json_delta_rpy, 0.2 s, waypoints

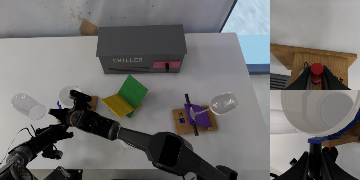R 238 287 158, 32 64 -70, -7 -72 -69, 17. L 222 332 55, 61 -20 -76, 14 98 -14, 14. Camera 6 -18 852, 44 4 -90, 1 -100 -4

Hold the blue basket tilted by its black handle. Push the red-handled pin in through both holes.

{"right": {"position": {"x": 2.2, "y": -0.4, "z": 0.2}, "rotation": {"roll": 0.3, "pitch": 0.5, "yaw": 0.3}, "grip": 0.00}, "left": {"position": {"x": -24.0, "y": 1.8, "z": -2.0}, "rotation": {"roll": 1.1, "pitch": -0.2, "yaw": 0.0}, "grip": 0.00}}
